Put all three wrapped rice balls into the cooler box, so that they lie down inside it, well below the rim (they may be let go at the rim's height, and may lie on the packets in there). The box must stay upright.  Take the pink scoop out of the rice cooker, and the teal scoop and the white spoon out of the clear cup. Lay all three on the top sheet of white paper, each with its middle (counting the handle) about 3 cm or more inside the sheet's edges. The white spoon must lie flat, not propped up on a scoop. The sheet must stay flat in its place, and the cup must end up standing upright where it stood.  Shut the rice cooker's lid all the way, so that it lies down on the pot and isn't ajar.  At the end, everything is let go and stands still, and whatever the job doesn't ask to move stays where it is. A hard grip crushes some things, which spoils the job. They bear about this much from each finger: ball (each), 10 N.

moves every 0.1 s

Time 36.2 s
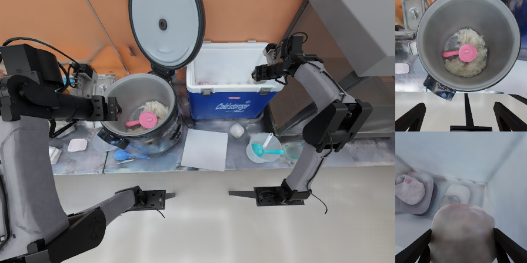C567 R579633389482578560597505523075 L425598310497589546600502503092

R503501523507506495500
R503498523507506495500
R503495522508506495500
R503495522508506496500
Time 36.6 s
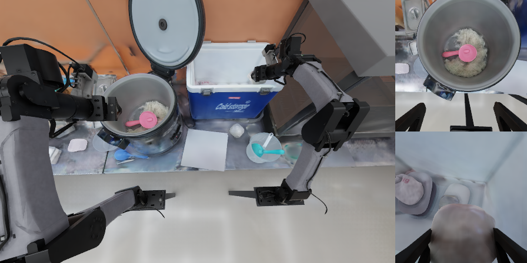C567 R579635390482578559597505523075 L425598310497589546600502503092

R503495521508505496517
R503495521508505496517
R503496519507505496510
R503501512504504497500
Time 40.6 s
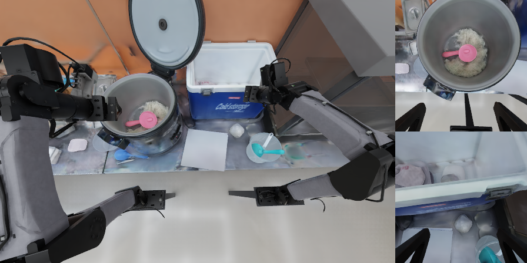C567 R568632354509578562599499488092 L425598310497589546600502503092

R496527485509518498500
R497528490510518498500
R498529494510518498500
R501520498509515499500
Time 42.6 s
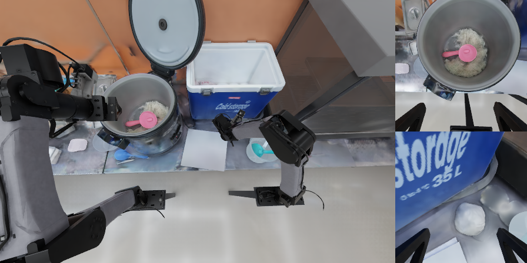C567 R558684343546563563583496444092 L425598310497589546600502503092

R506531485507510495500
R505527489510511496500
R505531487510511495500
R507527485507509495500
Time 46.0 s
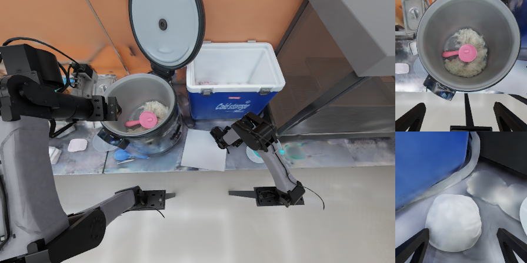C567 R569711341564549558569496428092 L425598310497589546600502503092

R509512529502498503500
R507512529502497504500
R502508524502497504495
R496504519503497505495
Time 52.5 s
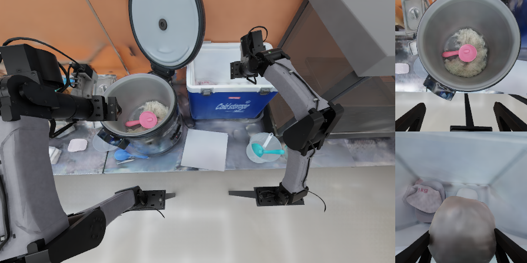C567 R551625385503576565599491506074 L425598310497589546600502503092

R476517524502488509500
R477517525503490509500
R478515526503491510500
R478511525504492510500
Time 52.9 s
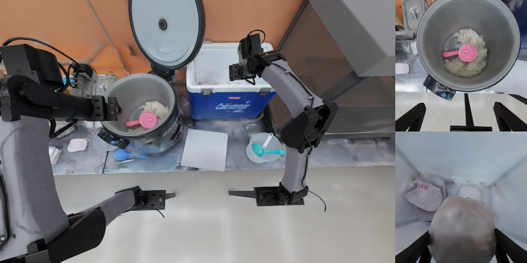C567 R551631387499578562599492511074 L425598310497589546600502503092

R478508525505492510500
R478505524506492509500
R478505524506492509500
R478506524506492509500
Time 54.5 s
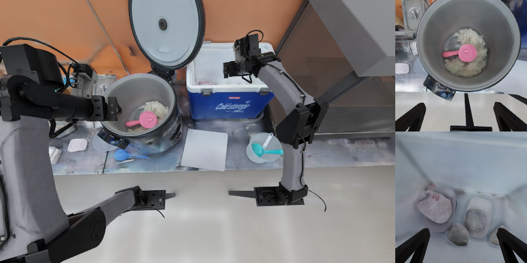C567 R545632394487573567598500519092 L425598310497589546600502503092

R502508497
R502506497
R502505497
R502504497
R502505497
R502504497
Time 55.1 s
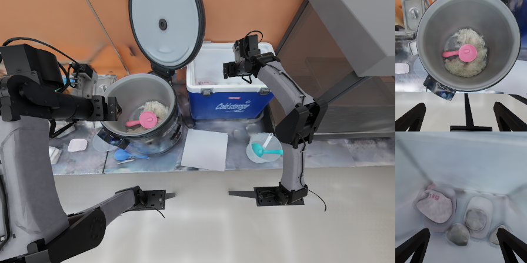C567 R545633394487574566598500519092 L425598310497589546600502503092

R502504497
R501502498
R501502498
R501502498
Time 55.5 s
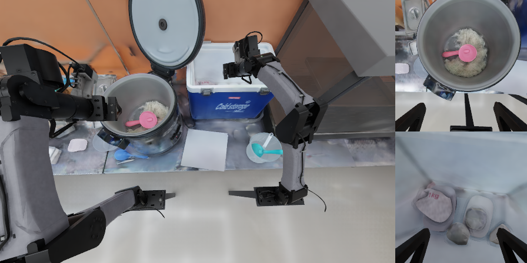C567 R545634394487574566598500519092 L425598310497589546600502503092

R501501498
hold
hold
R500498500
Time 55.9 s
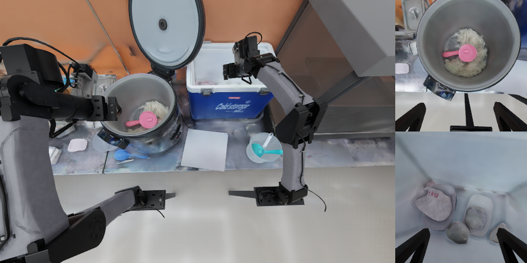C567 R545634394487575565598500519092 L425598310497589546600502503092

R500498500
R500498500
R500498500
R500498500
R503481488501502501500
R507464475501503501500
R512456463501506501500
R514442460504508503500
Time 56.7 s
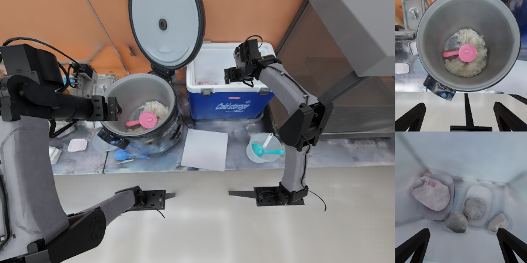C567 R547637388490579560598499519092 L425598310497589546600502503092

R516440461506509504500
R518454461504510503500
R519471460501510502500
R519482460499510501500
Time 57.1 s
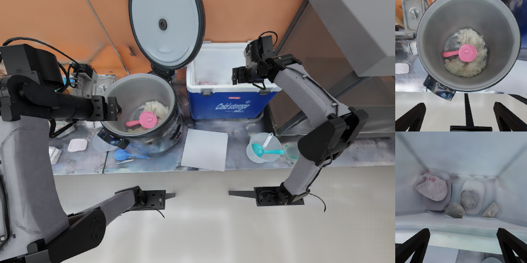C567 R553625376492578562599501512092 L425598310497589546600502503092

R521488460499511500500
R522489460500511500500
R522489462501511500500
R522492466502511500495
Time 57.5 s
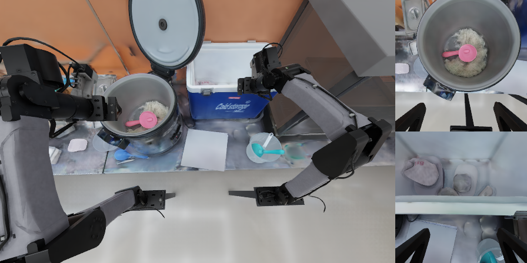C567 R560629361499583556600499503091 L425598310497589546600502503092

R522497469503512500495
R523502470503512500495
R516495483505510500495
R516496489507510500495
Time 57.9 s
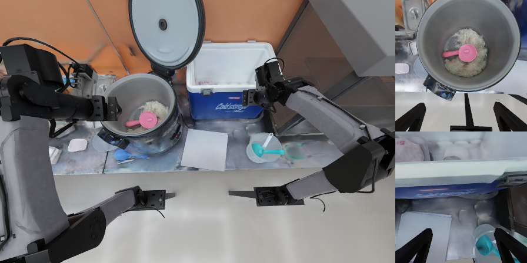C567 R566635351505586550600496497085 L425598310497589546600502503092

R518500491509511500495
R523509484508512499495
R518500491508511500495
R517499496510511500495
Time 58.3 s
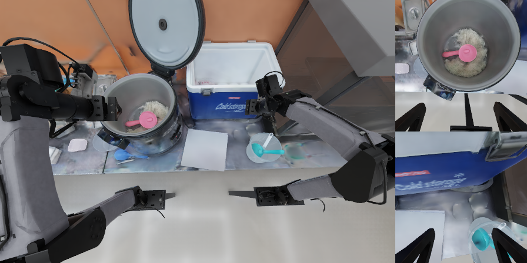C567 R571644344511587548599493489077 L425598310497589546600502503092

R517501497511511500495
R521510491510512499495
R522512489510513499495
R521512491511513499495
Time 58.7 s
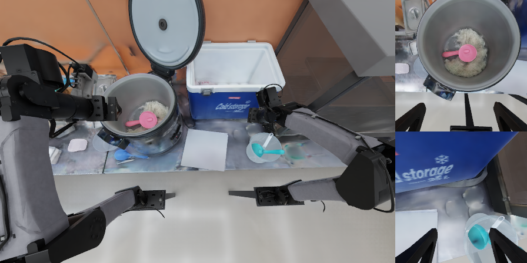C567 R577654337518587546598490482070 L425598310497589546600502503092

R521511491512513499495
R515500500512510500495
R515500499512510500495
R516501497512511499495
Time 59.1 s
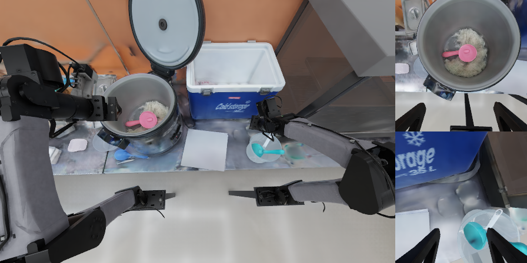C567 R582661332522586546596489475063 L425598310497589546600502503092

R519508489511512499495
R521511485510512498495
R521510485510512498495
R520508487511512498495
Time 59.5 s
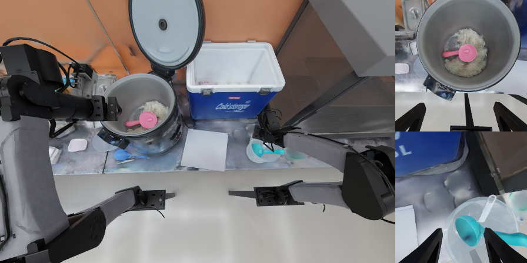C567 R588671322529585544593485467056 L425598310497589546600502503092

R520508488511512498495
R520508489511513498495
R519506491511512498495
R515501498511510499495
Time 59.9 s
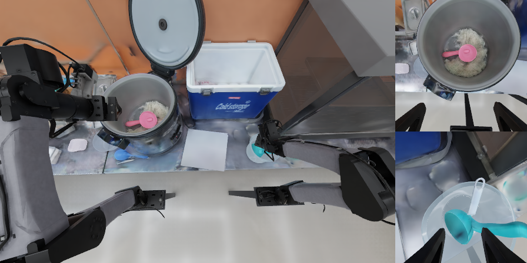C567 R593678315534584542590484460050 L425598310497589546600502503092

R513501505511509499495
R512501510510508499495
R512504510508507499495
R511506507506506499495
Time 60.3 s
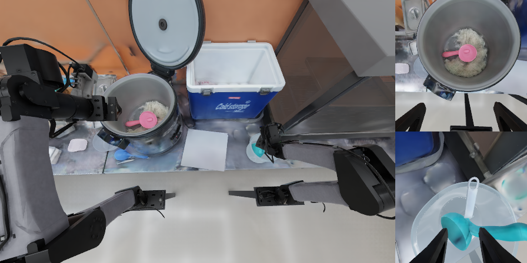C567 R597681314536583543588486454043 L425598310497589546600502503092

R510504506506505499495
R508503507506504498500
R508502507505504498500
R507503506504504498500
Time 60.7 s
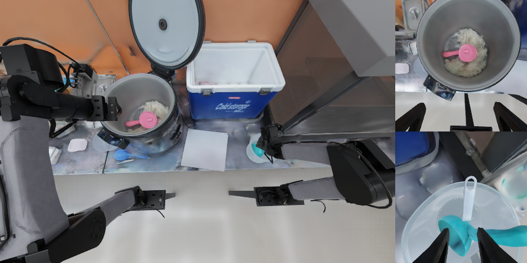C567 R599684315537582544587487452039 L425598310497589546600502503092

R508502505504504498500
R507501504504503498500
R506499504504503498500
R505497504504502498500
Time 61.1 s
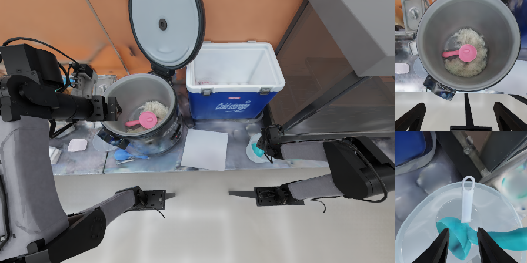C567 R599685315537582544586487450039 L425598310497589546600502503092

R504496505503502498500
R504496503503502498500
R504496503502502498500
R504497503502502498500
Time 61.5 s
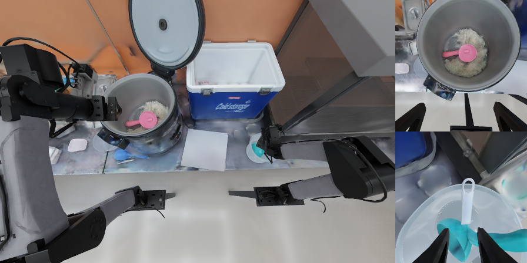C567 R600685315538581545586487450039 L425598310497589546600502503092

R503497502
R502498502
hold
hold
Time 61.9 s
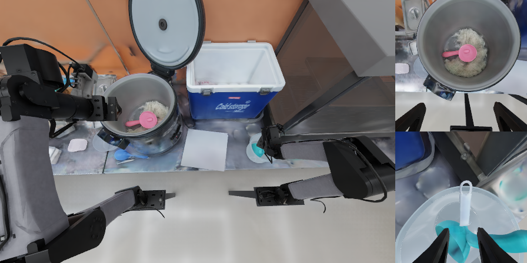C567 R601684316540580545585487449039 L425598310497589546600502503092

hold
hold
R504505503501501501500
R508511504502503502500
R509516506502502502500
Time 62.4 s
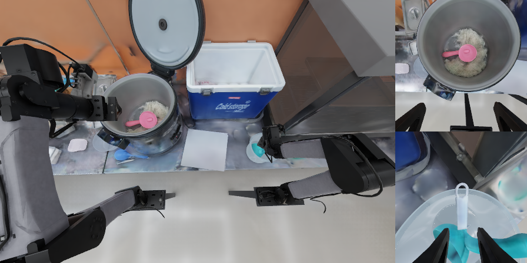C567 R602686316541580544583487446039 L425598310497589546600502503092

R506517508
R503514510502498502500
R501512511502496503500
R499510511502496503500
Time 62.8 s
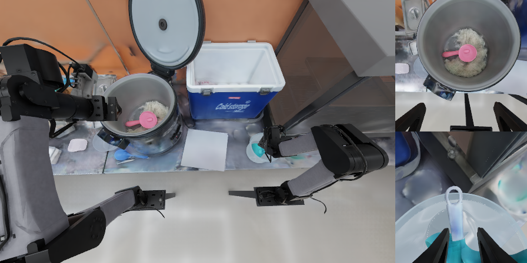C567 R607691317543579543581487443039 L425598310497589546600502503092

R498509512501496503500
R497509512501495502500
R498508513501496502500
R497505513502496503500
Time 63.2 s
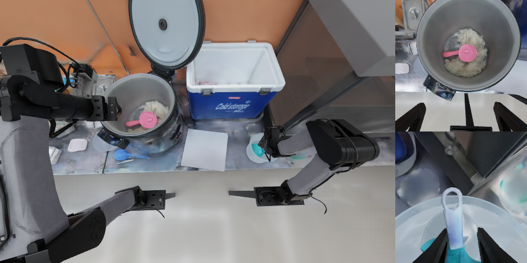C567 R608695318543580543582487444039 L425598310497589546600502503092

R495502512502496503500
R494500510502496503495
R493500509501496502495
R494501507501496502492
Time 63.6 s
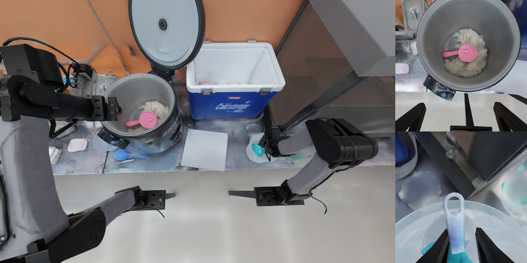C567 R608695320542579544582488444034 L425598310497589546600502503092

R494501507500496502492
R494501505500497502492
R496500504500498502492
R497501501500498501492
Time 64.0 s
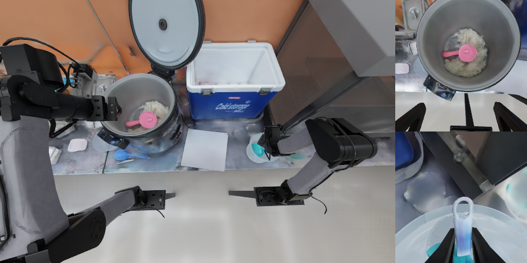C567 R607695321540580546583489446023 L425598310497589546600502503092

R498501499499499500492
R499500498499500500492
R500501498500500500492
R501501498500501500495
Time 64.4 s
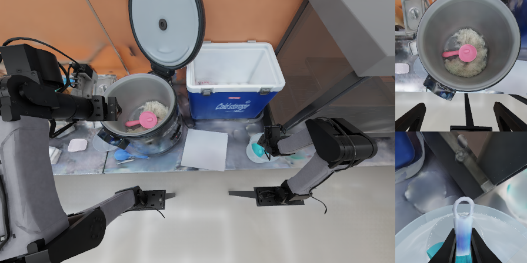C567 R607695321539580546584490446019 L425598310497589546600502503092

R500500498500500500495
R500483499500500500506
R501465499
R501449500
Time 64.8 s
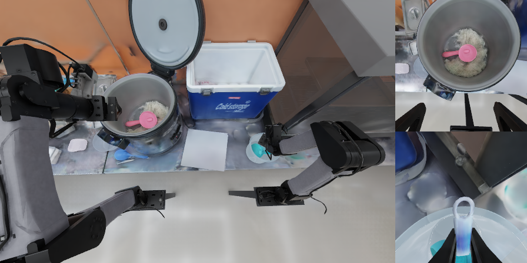C567 R607689322539579547584490446019 L425598310497589546600502503092

R501442500
R502446496496500500500
R503451490493500500500
R503470487492500499500
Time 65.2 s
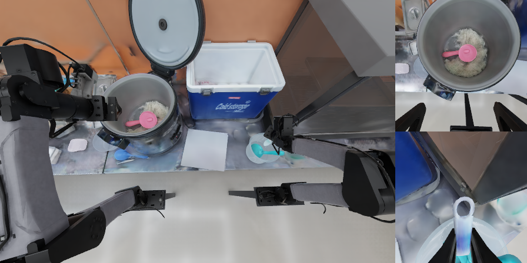C567 R606670325538577551584494446019 L425598310497589546600502503092

R503487486492501499500
R503500486492501499500
R503500490495501499500
R502496496
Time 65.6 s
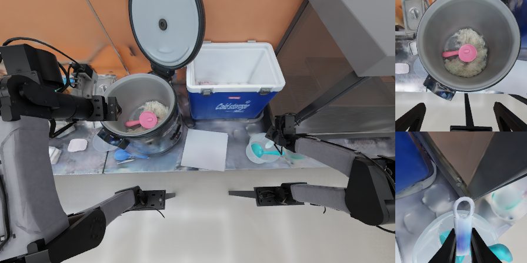C567 R606670322539580546584490447019 L425598310497589546600502503092

R502495499
R502494500
R502493502
R502494502
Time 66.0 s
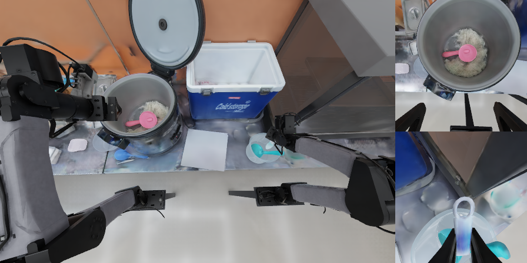C567 R606670321539581544584489447019 L425598310497589546600502503092

R502495502
R502497501
R502498501
R502499501
hold
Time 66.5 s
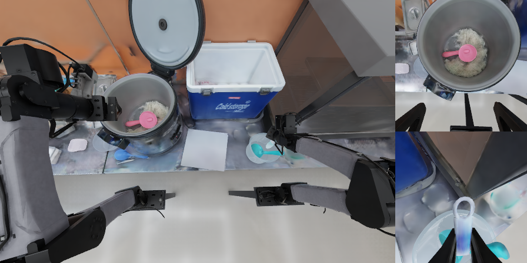C567 R607669322539580545584489447019 L425598310497589546600502503092

hold
hold
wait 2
R482487505494497502500
R464474509487494504500
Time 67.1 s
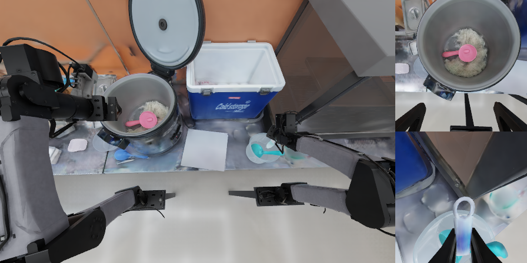C567 R605665324539581545584489447019 L425598310497589546600502503092

R452474507484493506500
R449490493479494506500
R454513475473496505500
R469523470475498504500
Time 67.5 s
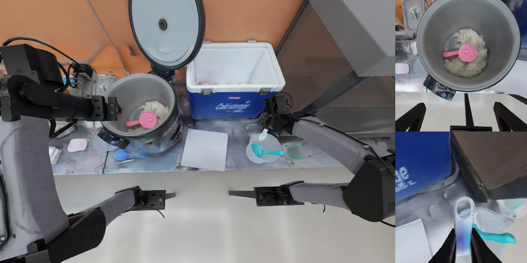C567 R590655330532586541589489455019 L425598310497589546600502503092

R468523474478499504500
R464522478479499504500
R454523482479498505500
R464520482482499505500
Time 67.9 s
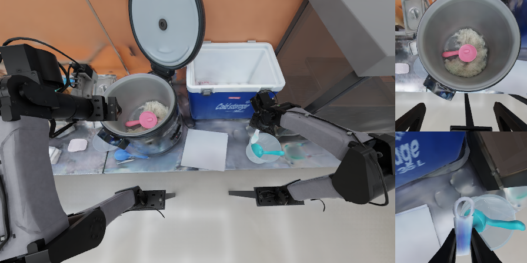C567 R579658329528591530590486459019 L425598310497589546600502503092

R468524479482500504500
R468529478481501503500
R459534480479499503500
R467531480482499502500
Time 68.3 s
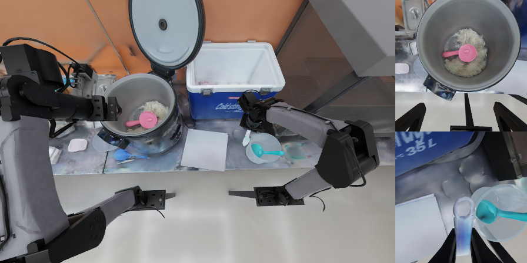C567 R568663328525595521591484462019 L425598310497589546600502503092

R469531478482500502500
R470532477482501502500
R464537478480500502500
R472533477482500501500
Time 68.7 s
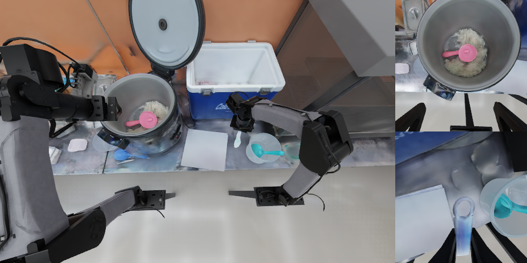C567 R558670328522597512592484464019 L425598310497589546600502503092

R473533474481500501500
R472533473481500501500
R467537473480499501500
R465540469478498501500
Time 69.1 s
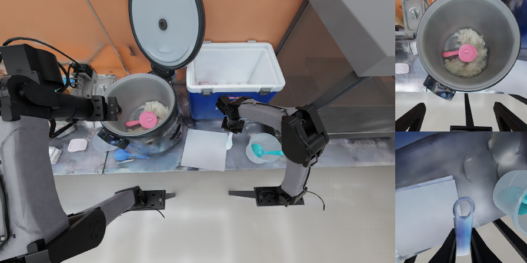C567 R549676328519598505593484467019 L425598310497589546600502503092

R465538467477499501500
R465536466477499501500
R478528467481500500500
R479527464480500499500
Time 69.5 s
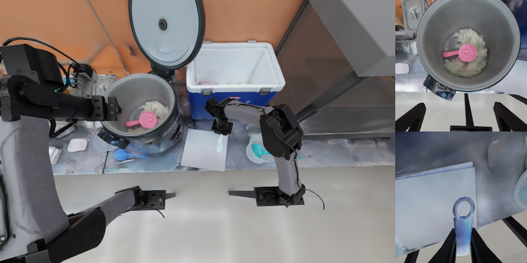C567 R536685326515599495595484472019 L425598310497589546600502503092

R477528463479500499500
R469532465478499500500
R479529463480499499500
R481529459479499499500
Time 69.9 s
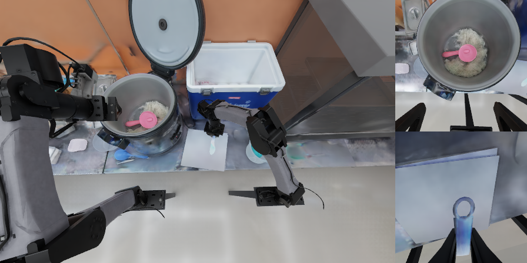C567 R526691325511599487596486475019 L425598310497589546600502503092

R480529459478500499500
R473533462477499500500
R483529461479499499500
R491531459479499498500
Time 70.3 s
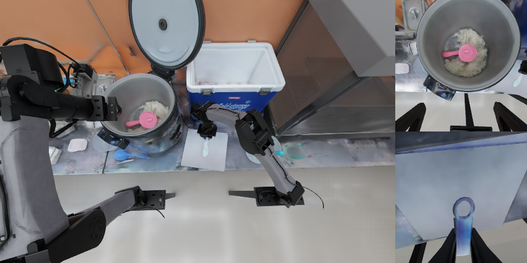C567 R516697323507598480597489478019 L425598310497589546600502503092

R497531460479499497500
R495533465480499498500
R497533464481499498500
R501528462481498497500
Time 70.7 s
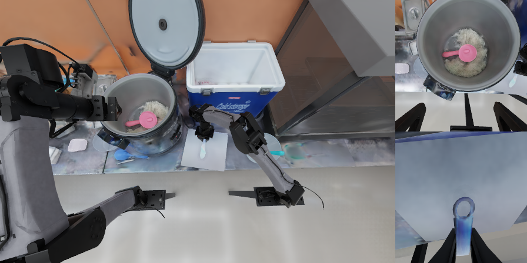C567 R512703322505596474597490478019 L425598310497589546600502503092

R503524464483498496500
R505522466485498496500
R508522466485498496500
R509523466485498495500
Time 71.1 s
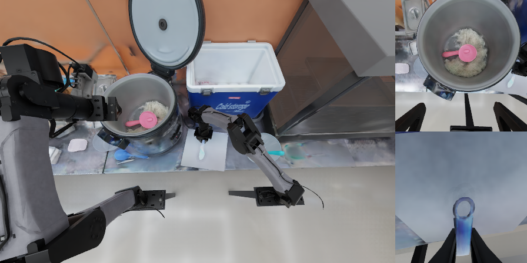C567 R511706321504596472597490479019 L425598310497589546600502503092

R509524467486498495500
R509524468486498496500
R509522468487498496500
R508519469487498496500
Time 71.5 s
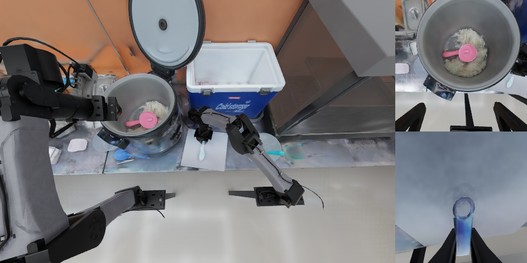C567 R511709320504595470597489479019 L425598310497589546600502503092

R508518470488498496500
R508517470488498496500
R508516470488498496500
R508516470488498496500
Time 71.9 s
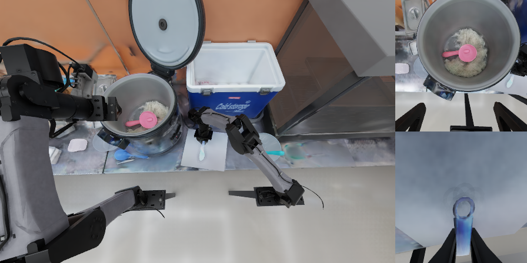C567 R511709320505595470597489480019 L425598310497589546600502503092

R508516470488498496500
R508513473489499496514
R507507480491499497514
R505500489495500498509
